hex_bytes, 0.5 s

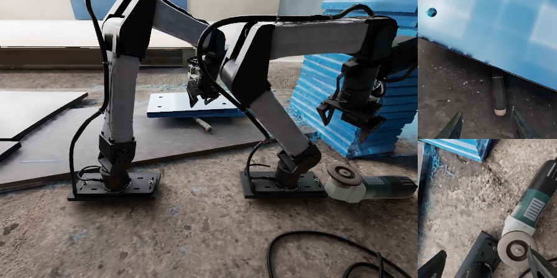R 361 275 480, 25 95 20, 52 4 -85, 91. L -32 311 728, -25 88 40, 87 2 50, 55. Camera 427, 1 54 84, 100 -2 0

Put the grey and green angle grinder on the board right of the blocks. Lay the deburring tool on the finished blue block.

845A9390F732687AEA0007A285C87280F7D07C6651
